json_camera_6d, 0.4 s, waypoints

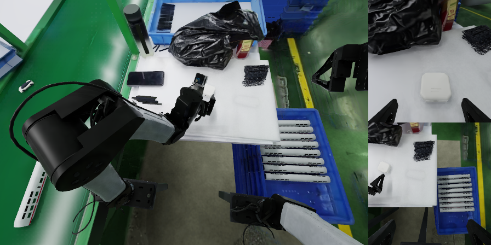R 306 -85 282, 9 -12 99, 99 6 -8, 95. L 71 -115 584, 42 -61 67, 90 39 -21, 84. Camera 549, -6 -37 -93
{"right": {"position": [0.306, -0.085, 0.282], "rotation": [0.046, -0.991, -0.123, 0.995, 0.056, -0.084], "gripper": 0.095}, "left": {"position": [0.071, -0.115, 0.584], "rotation": [0.136, -0.687, -0.714, 0.896, 0.393, -0.208], "gripper": 0.084}}

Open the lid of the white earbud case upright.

{"right": {"position": [0.306, -0.085, 0.282], "rotation": [0.046, -0.991, -0.123, 0.995, 0.056, -0.084], "gripper": 0.095}, "left": {"position": [0.082, -0.127, 0.580], "rotation": [0.112, -0.651, -0.751, 0.891, 0.400, -0.215], "gripper": 0.084}}
